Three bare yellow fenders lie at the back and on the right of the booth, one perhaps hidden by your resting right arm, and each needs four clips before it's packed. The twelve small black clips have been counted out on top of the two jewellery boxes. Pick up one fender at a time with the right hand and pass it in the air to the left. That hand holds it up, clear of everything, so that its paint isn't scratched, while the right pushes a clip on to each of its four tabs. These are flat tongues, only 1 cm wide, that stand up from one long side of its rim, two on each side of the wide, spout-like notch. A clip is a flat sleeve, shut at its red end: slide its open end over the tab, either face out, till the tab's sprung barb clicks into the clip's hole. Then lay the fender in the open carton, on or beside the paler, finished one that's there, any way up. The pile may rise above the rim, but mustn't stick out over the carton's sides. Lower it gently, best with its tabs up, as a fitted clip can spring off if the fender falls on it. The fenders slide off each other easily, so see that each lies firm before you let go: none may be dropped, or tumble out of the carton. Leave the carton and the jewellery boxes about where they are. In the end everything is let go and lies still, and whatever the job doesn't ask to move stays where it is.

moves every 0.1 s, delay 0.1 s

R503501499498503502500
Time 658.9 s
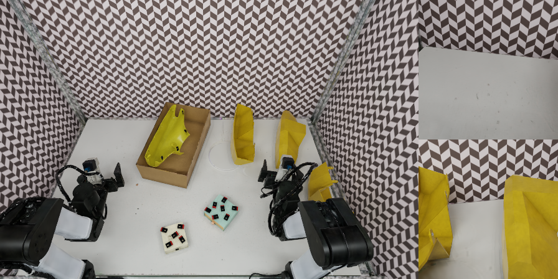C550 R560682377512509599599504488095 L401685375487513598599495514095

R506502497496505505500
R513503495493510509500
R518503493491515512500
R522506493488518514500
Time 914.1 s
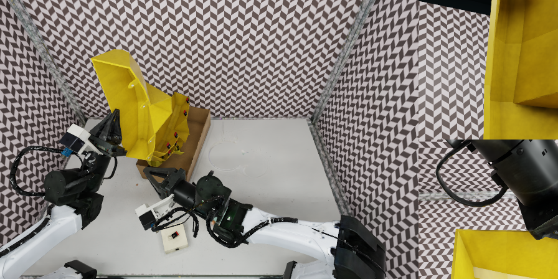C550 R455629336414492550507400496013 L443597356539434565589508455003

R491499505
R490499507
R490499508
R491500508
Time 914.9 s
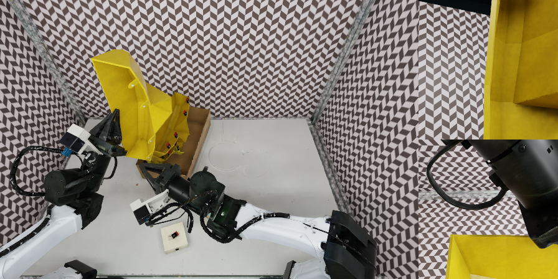C550 R453628339414492550507400496013 L443597356539434565589508455003

R495501501
R495501501
R496501501
R498501500
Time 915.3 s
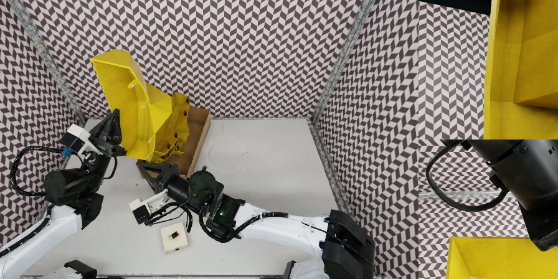C550 R452629339414492550507400496013 L443597356539434565589508455003

R499500500
hold
hold
R502500505500502500490
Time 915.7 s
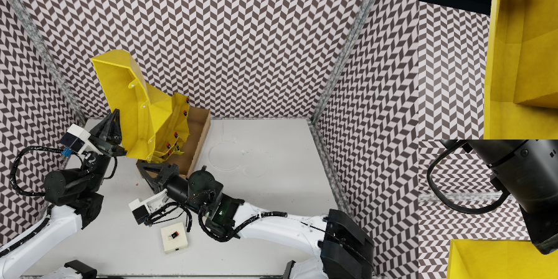C550 R452628339413491549507400495013 L443597356539434565589508455003

R504500509500503500490
R509500516500505500490
R511500519500506500490
R512500519500506500490
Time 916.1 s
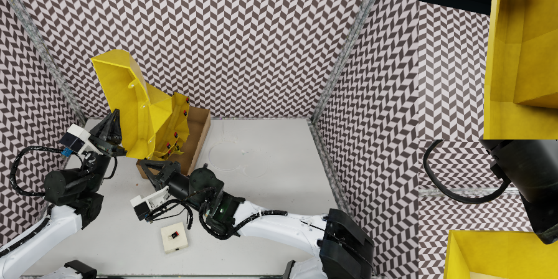C550 R454628343415491553507400495013 L443597356539435565589508455003

R508501512500505500490
R504501506
R503501504500503500490
R503501503
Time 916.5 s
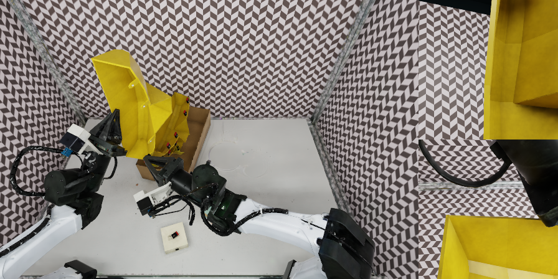C550 R455628344416491553507400495013 L443597356539435565589508455003

R502501503
R502501502499502500490
R502501502
R500501499
R498501496499501500490
R497501494499500500490
R497501493
R496501492499499500490
R495501491
R496501492
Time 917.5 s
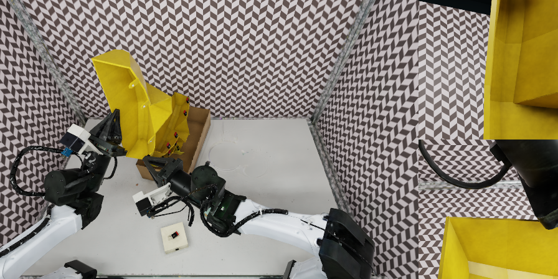C550 R454628344416491554507400495013 L443597356539435565589508455003

R496501492
R496501493
R496501492
R496501492
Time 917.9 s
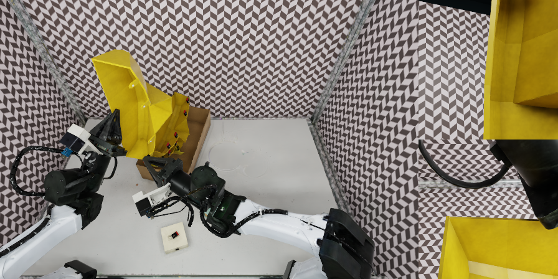C550 R454628344417491554507400495013 L443597356539435565589508455003

R496501493
R496501493
R496501493500497500490
R497501494500497499490
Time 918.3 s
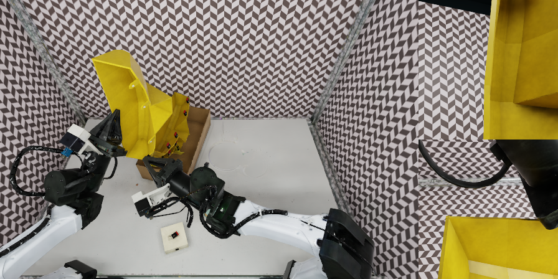C550 R454628344417491555507400495013 L443597356539435565589508455003

R497501494500497499490
R497501494500497499490
R497501494500497500490
R497501494500497499490
R497501495500497499515
R497501495500497499515
R497501495500497499513
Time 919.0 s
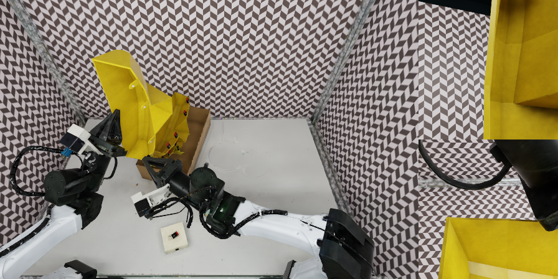C550 R452628339414491550507400495027 L443597356539435565589508455003

R506501510500504500500
R510500518499507500500
R509500517499507500500
R517503508499507500500
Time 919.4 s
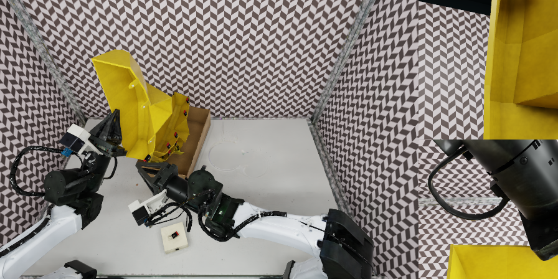C550 R452629339413492548507400495027 L443597356539435565589508455003

R525504500499508499500
R525517494493507494500
R521528492488507488500
R512540492483506483500
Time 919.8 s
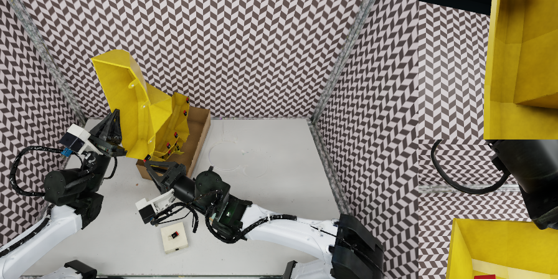C550 R458629339416495554504400498027 L443597356539434565589508455003

R507553491480506479500
R507555492478506478500
R508549492478506479500
R509545492479506479500
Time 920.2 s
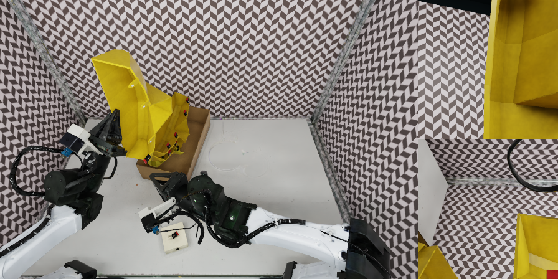C550 R459643336419523555484403517027 L443597356539434565589508455003

R509547491479506479500
R508552490478506477500
R508557489478506476500
R509556488478506476500
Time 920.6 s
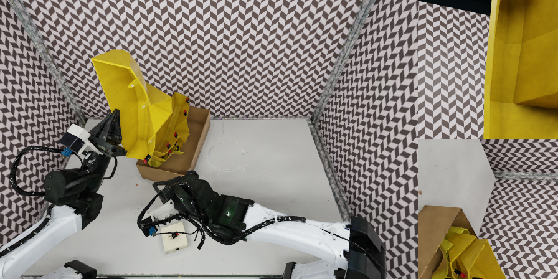C550 R460653334428547551468412535027 L443597356539434565589508455003

R511554487478506476500
R512552486478506477500
R513551485478505477500
R513551484478505477500
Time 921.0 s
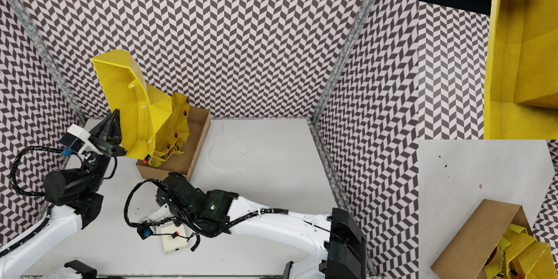C550 R461666332443570544454429553027 L443597356539434565589508455003

R513551482478504477500
R513550482477504477500
R515549481477504477500
R514537484482503483500
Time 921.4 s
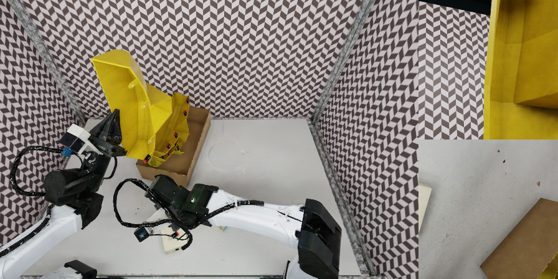C550 R462679329460587531444451567027 L443597356539435565589508455003

R514533483484503484500
R514529485485503485500
R511528487485503486500
R512525488487502488500
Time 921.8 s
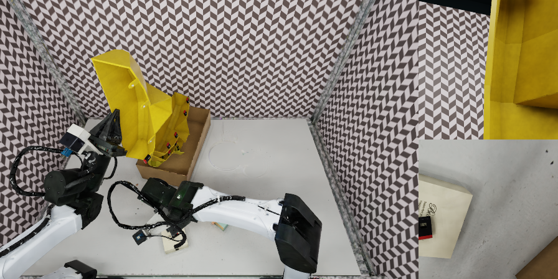C550 R463686327472594521441466573027 L443597356539435565589508455003

R514523488488502488500
R512519489489502490500
R510518490490502490500
R510519490490502490500
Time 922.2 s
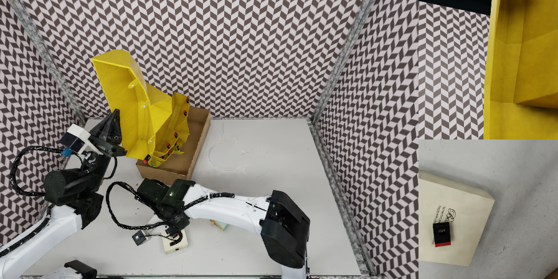C550 R463690326478596514440475576027 L443597356539435565589508455003

R511519490490501490500
R511519489490501490500
R512517490491501491500
R511513491493501493500
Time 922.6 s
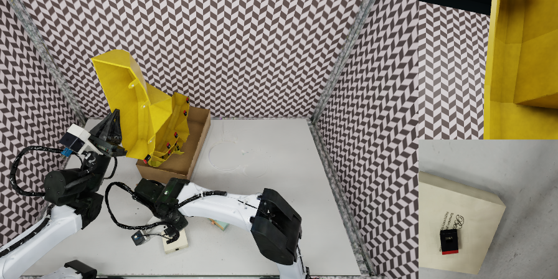C550 R464694325483598509439482578028 L443597356539435565589508455003

R511510492494501494500
R510509492495501495500
R509509493495501495500
R509509493495501495500
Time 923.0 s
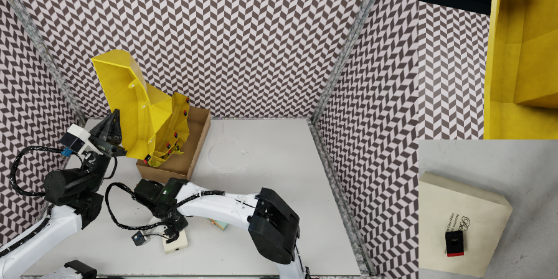C550 R464694324484598508440484578027 L443597356539435565589508455003

R508508494496500495500
R506506496497500496500
R504503497
hold
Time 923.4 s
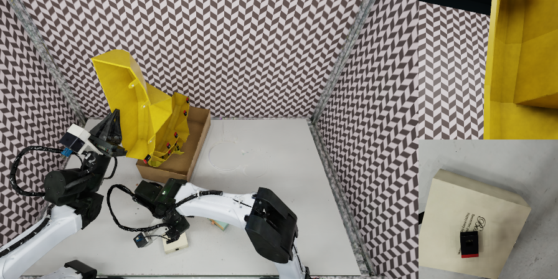C550 R466696323489599504439490579028 L443597356539435565589508455003

hold
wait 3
R500509501500500498500
R501517500499500496500
R501517500499500496500
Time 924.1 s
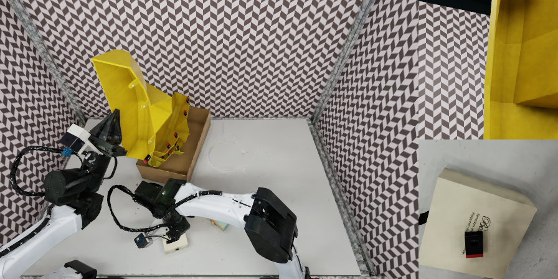C550 R467698322490599503439491579028 L443597356539435565589508455003

R501518500499500496500
R501516500499500497500
R502516500499500497500
R502515500499500497500
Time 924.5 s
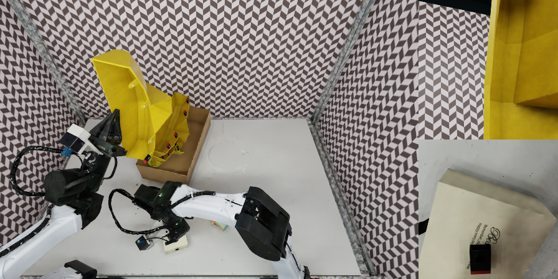C550 R467703322495600501439495579028 L443597356539435565589508455003

R502514500499500497500
R502514500499500497500
R502513500499500497500
R502513500499500497500
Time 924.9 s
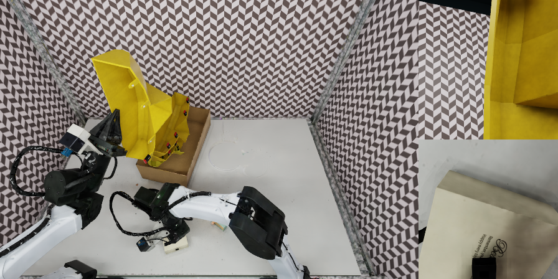C550 R468706322498600500439499579028 L443597356539435565589508455003

R502511500
R501507500
R501505501
R501504500
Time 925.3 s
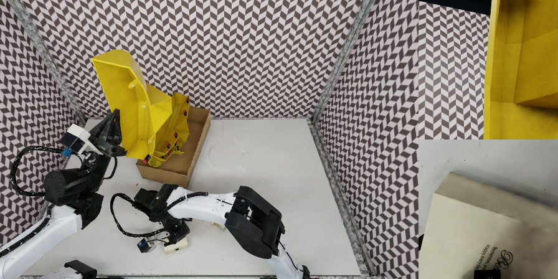C550 R468708322499600500439500579028 L443597356539435565589508455003

R501504500
R501504500
R501504500
R502504500
R502504500
R503504499
R503503500
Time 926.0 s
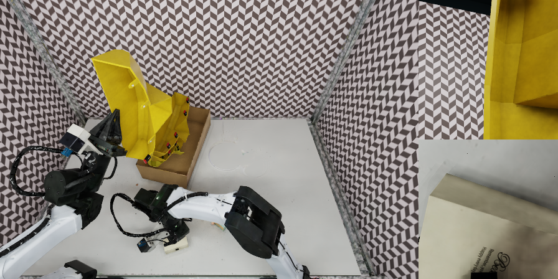C550 R468708322499600500439499579028 L443597356539435565589508455003

R502503500
R502503499
R502502500
R502502500
R502502499500500499472
R502502499500500499472
R501502501501500499488
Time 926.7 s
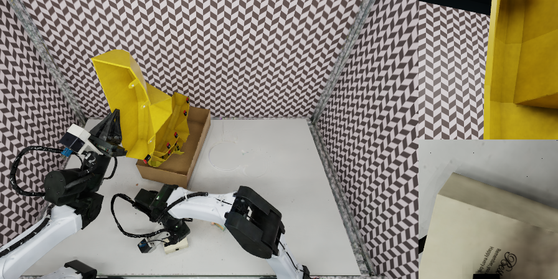C550 R469708321499600499439501579013 L443597356539435565589508455003

R500502502501500500487
R500502502501500500487
R498496502502500502490
R496489503502500504490
R494478504504500507490
R492467505505500510490
R492459504503503511490
